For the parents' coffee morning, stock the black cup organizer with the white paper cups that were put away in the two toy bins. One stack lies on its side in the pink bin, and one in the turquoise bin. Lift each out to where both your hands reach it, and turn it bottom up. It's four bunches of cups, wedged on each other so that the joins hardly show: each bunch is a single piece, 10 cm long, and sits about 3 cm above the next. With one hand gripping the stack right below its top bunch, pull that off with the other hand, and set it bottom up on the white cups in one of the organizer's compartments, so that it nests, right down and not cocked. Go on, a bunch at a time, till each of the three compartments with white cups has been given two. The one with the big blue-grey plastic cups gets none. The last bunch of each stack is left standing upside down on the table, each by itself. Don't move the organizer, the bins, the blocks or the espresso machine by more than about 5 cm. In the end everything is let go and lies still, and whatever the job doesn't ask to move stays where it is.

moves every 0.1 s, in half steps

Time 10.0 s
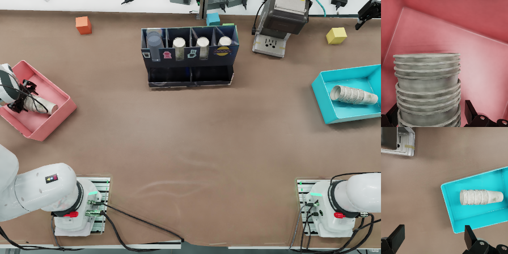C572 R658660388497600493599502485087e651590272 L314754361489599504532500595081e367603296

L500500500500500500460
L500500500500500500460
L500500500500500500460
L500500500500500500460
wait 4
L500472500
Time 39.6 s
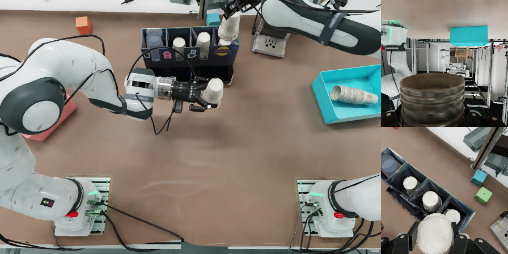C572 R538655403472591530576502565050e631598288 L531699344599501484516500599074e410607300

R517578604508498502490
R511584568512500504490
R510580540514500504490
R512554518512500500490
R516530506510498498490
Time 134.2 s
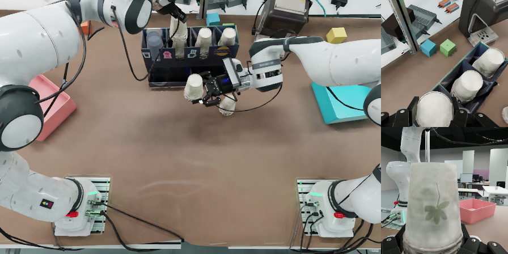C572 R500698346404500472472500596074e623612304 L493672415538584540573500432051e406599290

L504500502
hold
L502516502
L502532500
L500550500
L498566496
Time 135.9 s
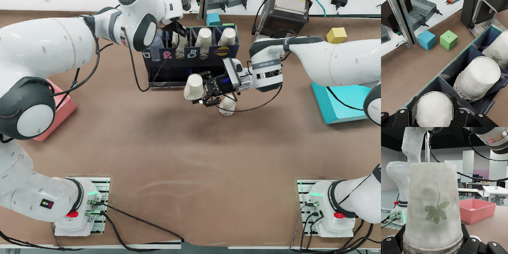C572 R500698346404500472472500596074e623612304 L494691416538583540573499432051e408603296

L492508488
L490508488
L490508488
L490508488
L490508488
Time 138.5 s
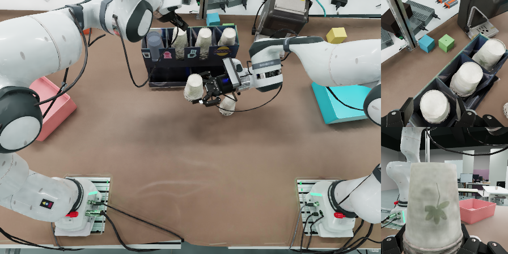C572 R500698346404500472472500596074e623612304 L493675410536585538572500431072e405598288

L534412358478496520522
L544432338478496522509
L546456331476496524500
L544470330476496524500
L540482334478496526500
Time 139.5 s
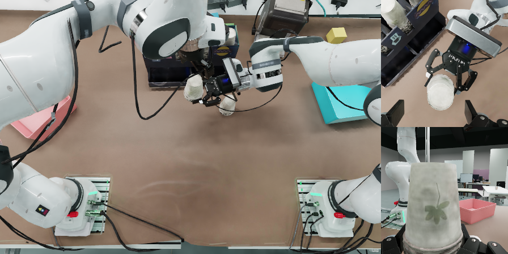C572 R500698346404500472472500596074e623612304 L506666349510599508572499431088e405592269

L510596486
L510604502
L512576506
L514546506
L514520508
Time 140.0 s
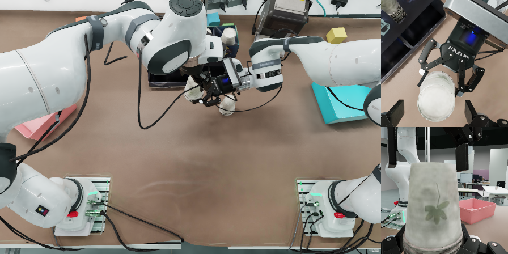C572 R500698346404500472472500596074e623612304 L505679348508599507572499431088e406592270

L516506508506496498500
L516504508506496498500
L514506504
L508508502
L504508502
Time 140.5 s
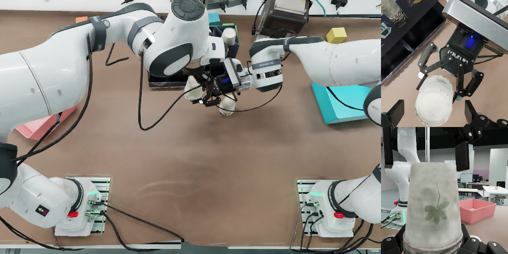C572 R500698346404500472472500596074e623612304 L507680348509599510573500432088e406592270

L502506504
hold
hold
hold
hold
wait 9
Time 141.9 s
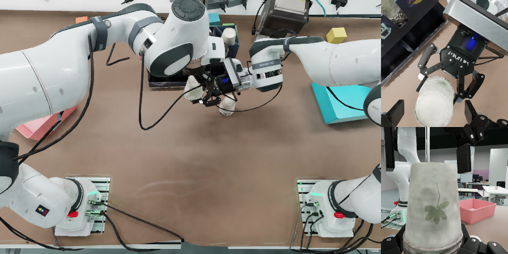C572 R500698346404500472472500596074e623612304 L507680349509599510574500432088e407592271

hold
hold
L498500498498502500460
L498500498498502500460
L498500498498502500460
L500500496498502500460
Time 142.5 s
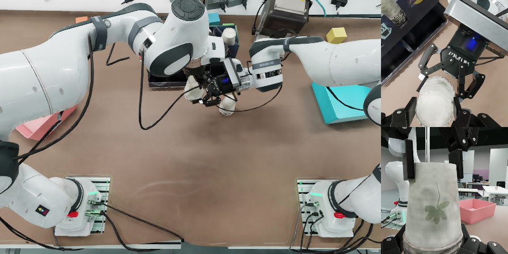C572 R500698346404500472472500596074e623612304 L507680349509599510574500432054e407592271

L500500496498502500460
L500500496498502502460
L500500496498502502460
L500500496498502502460
hold
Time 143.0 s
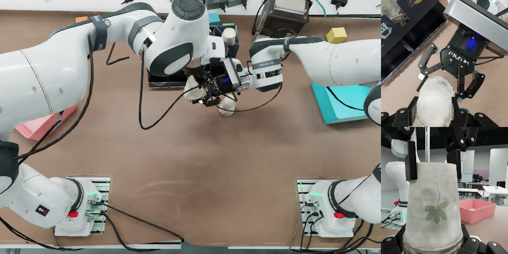C572 R500697346404500472472500596074e623612304 L507680349508599509574500432051e407592271

hold
hold
hold
R500502500500500500514
R500502500500500500514
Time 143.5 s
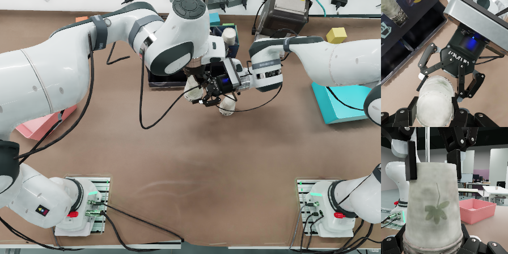C572 R500697346404500472472500596074e623612304 L507680349508599509574500432051e407592271

R500502500500500500514
R500502500500500500508
L502500504
L500498506
L500498506
L500498506
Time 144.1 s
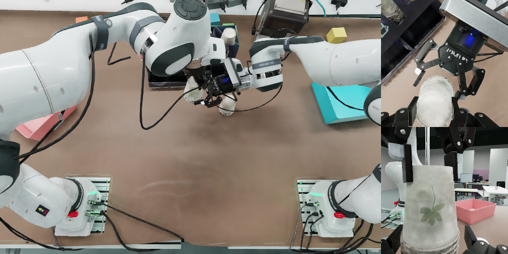C572 R500697346404500472472500596087e623612304 L507680348507599508572500431051e407593271

L500498506
L502498504
hold
R520502504 L476498494
R540502510 L450500485
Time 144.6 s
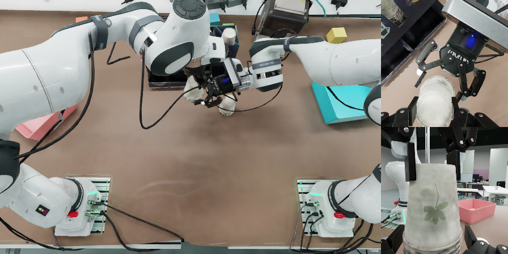C572 R501698346404500472472500596087e623612304 L507680349508599508572500431051e407593271

R564494519 L418522487502490498490
R580480523 L394542487502486498490
R582460521 L392582503504474496490
R578444515 L398616519504464496490
R568434507 L414642529504456494490
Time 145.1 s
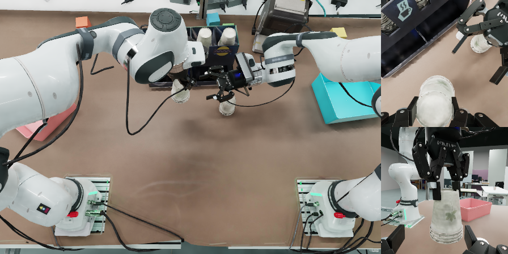C572 R513696352404500472472500596087e629610304 L492692353508599512582500442051e403591268

R558430503 L426656533504454496490
R540446496 L442654531504460498490
R526464492 L454648527504468500490
R514480488 L470640520504480500490
R508490488 L478632514502490502490
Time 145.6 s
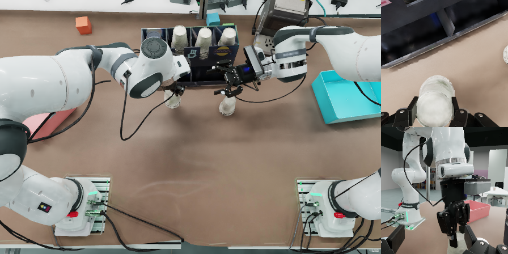C572 R519689352404500472472500596087e632605300 L483720359507599515592499461051e406594277

R506492494 L484610506
R506494498 L488592502
R504494502 L492568500
R502494502 L494550498
L494540496
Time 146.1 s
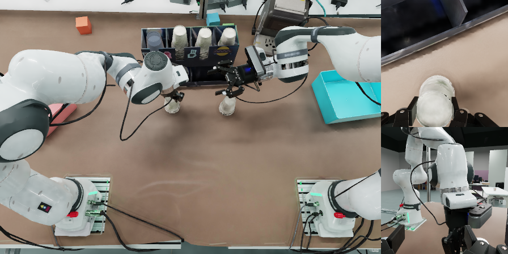C572 R520688352404500472472500596087e632605299 L482735360507599514593499463051e410598287

L494536496
L496524496
L496518494
L494516492
L494516492
L494516492
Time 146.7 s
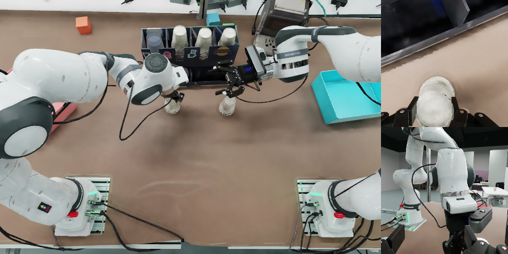C572 R520687352404500472472500596087e632605299 L482737360507599515593499463051e410599288

L494516490
L494516490
L494516490
L494516490
L494516490500500502529
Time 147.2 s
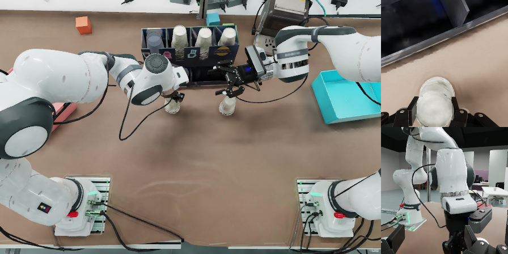C572 R520687352404500472472500596087e632605299 L482737360507599516593499463051e411600288

L494516490500500502529
L494516490500500502529
L494514490500500502522
L496506494502500500510
L498498498
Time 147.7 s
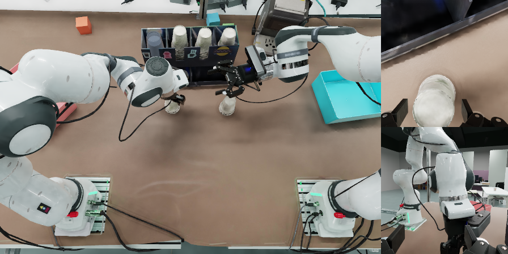C572 R520687352404500472472500596087e632605299 L482740359506599515593500463079e412600289

L498492500
L496490500
L496492500
L496492500
L496492500
L496492498
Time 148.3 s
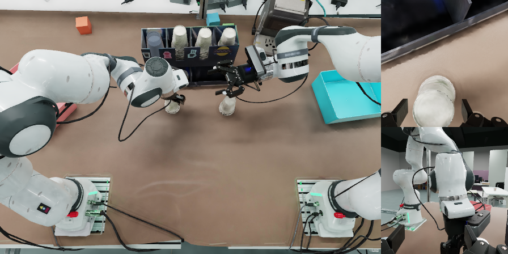C572 R520687352404500472472500596087e632605299 L482740360507598516593500463079e411600288

L496470496
L496448496
L496408494
L494374488
L496348480
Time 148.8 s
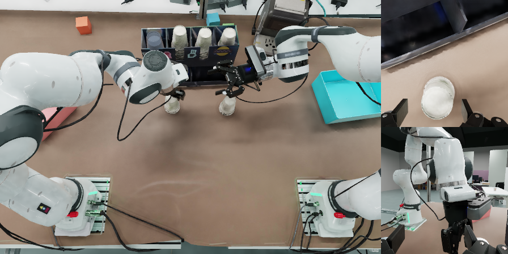C572 R520687352404500472472500596087e632605299 L481727360506598518593501464079e408596281

L494334480494504500500
L494334480494504500500
L496340482494504500500
L500370484494504498500
L506398486492506498500
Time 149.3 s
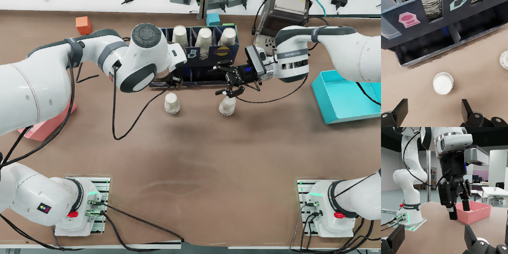C572 R520687352404500472472500596087e632605299 L479699358505598520594503465079e399590264

L510444490490506498500
L514478494490506498500
L516498496490506496500
L518506498490506496500
L518506498490506496500
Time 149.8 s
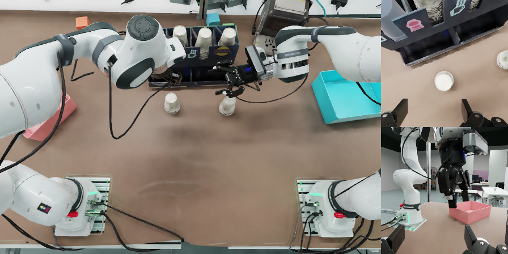C572 R520687352404500472472500596087e632605299 L478691357505598520594503465079e398589260

L516506498490506496500
L516506500492506498500
L514504504494504498500
L512504504
L508502504
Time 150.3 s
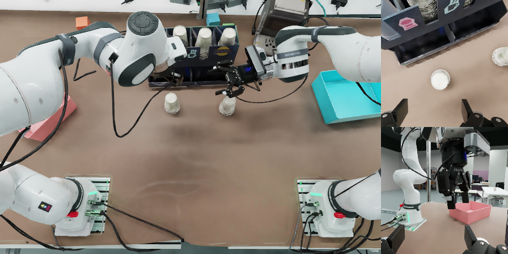C572 R520687352404500472472500596087e632605299 L480692356507599516593500463079e398589261

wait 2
L498498498
L496498496
L496498496
L496498496
L496498496
L496498496
L496498496
L496498496
L496498496
L496498496
L496498496
L496500498
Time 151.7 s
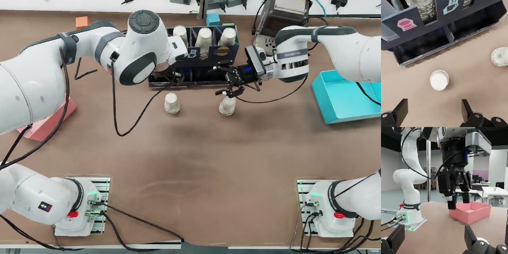C572 R520688352404500472472500596087e632605299 L480692357507599516593500463079e399590262

L498500498
hold
hold
hold
hold
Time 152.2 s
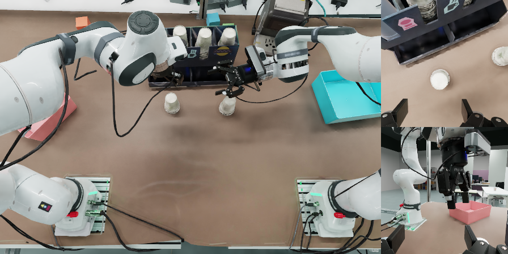C572 R520688352404500472472500596087e632605299 L480692356506599516593500463079e399589262

hold
hold
hold
hold
hold
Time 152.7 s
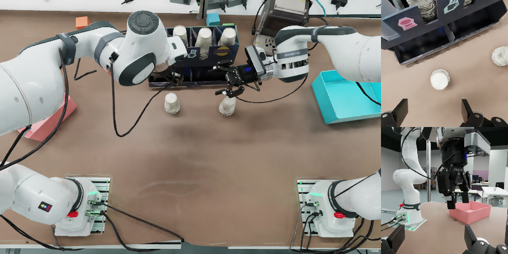C572 R520688352404500472472500596087e632605299 L480692356506599516593500463079e399589262

hold
hold
hold
hold
hold
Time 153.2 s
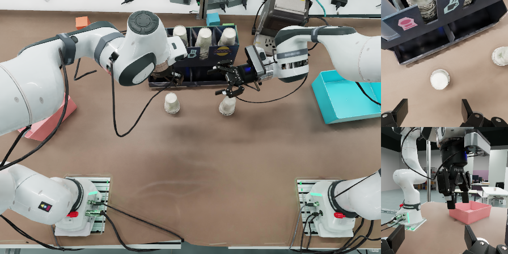C572 R520688352404500472472500596087e632605299 L480692356506599516593500463079e399589262

done
